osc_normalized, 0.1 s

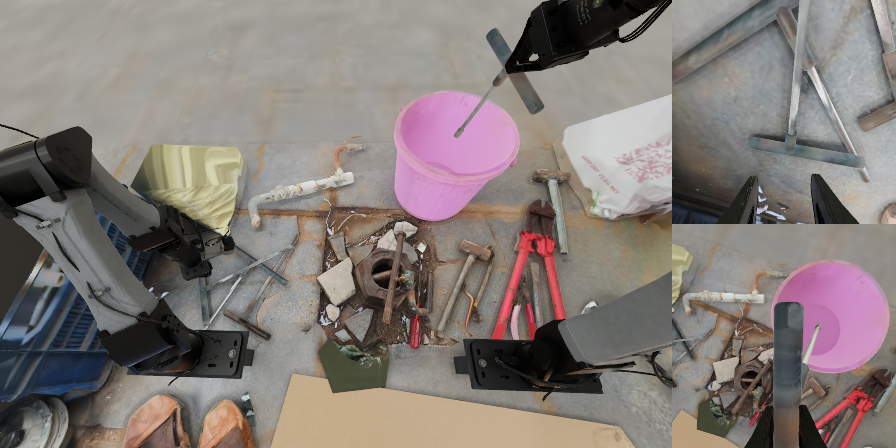R 401 -244 609, 48 22 -85, 38 -92 -3, 19. L 226 433 125, 0 3 -100, -85 -53 -2, 39. Camera -13 10 863, 47 5 -88, 3 -100 -4

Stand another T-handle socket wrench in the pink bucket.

[0.003, -0.001, 0.000, 0.004, -0.007, 0.000, 1.00, -0.004, -0.001, 0.000, 0.000, 0.000, 0.000, 0.17]
